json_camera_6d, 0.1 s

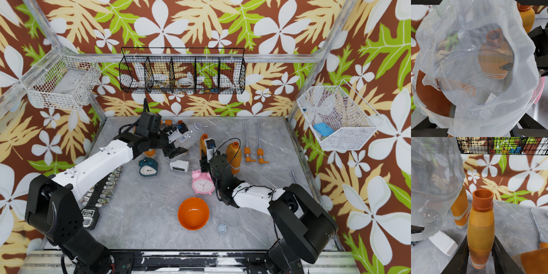R 5 58 774, -30 -57 76, 95 -24 19, 35. L -99 24 757, 63 6 77, 39 84 -38, 73. Camera 800, 0 -63 -78
{"right": {"position": [0.005, 0.058, 0.774], "rotation": [-0.071, -0.783, -0.617, 0.952, -0.238, 0.192], "gripper": 0.035}, "left": {"position": [-0.099, 0.024, 0.757], "rotation": [0.672, -0.540, -0.507, 0.386, 0.839, -0.383], "gripper": 0.073}}

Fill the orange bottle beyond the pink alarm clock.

{"right": {"position": [0.005, 0.058, 0.774], "rotation": [-0.071, -0.783, -0.618, 0.952, -0.238, 0.192], "gripper": 0.015}, "left": {"position": [-0.098, 0.025, 0.756], "rotation": [0.668, -0.540, -0.512, 0.382, 0.839, -0.387], "gripper": 0.061}}
